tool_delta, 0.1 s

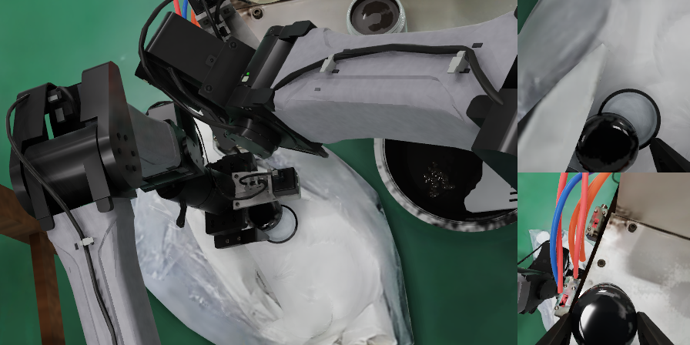R -171 648 313, -25 82 51, 91 1 42, 59. L -249 979 275, 37 93 1, 6 -1 -100, 87. Camera 1013, -24 92 31, 97 25 0

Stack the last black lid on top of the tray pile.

R500500500500500500520 L500500500500500500493
